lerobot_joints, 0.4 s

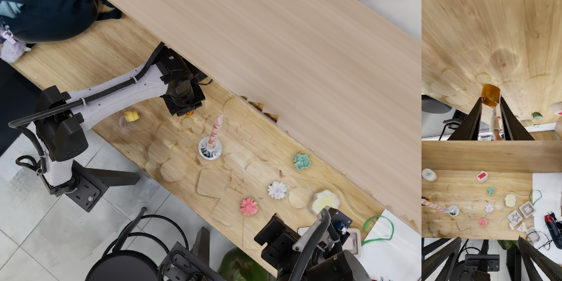R joints -13 78 100 -84 -6 -12, 278 -291 314, 48 0 -88, 1 -100 1, 92. L joints -20 124 105 -70 10 -83, 386 76 75, -5 -16 -99, 90 -44 2, 28. Camera 261 -98 868, 11 8 -99, 60 -80 0
{"right_j1.pos": -13.4, "right_j2.pos": 77.9, "right_j3.pos": 99.6, "right_j4.pos": -84.4, "right_j5.pos": -6.0, "right_j6.pos": -12.0, "right_grip.pos": 100, "left_j1.pos": -19.7, "left_j2.pos": 124.4, "left_j3.pos": 104.6, "left_j4.pos": -70.3, "left_j5.pos": 10.1, "left_j6.pos": -83.1, "left_grip.pos": 30}

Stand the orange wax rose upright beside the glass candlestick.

{"right_j1.pos": -13.4, "right_j2.pos": 77.9, "right_j3.pos": 99.6, "right_j4.pos": -84.4, "right_j5.pos": -6.0, "right_j6.pos": -12.0, "right_grip.pos": 100, "left_j1.pos": -18.4, "left_j2.pos": 132.0, "left_j3.pos": 104.8, "left_j4.pos": -63.4, "left_j5.pos": 26.7, "left_j6.pos": -93.2, "left_grip.pos": 25}
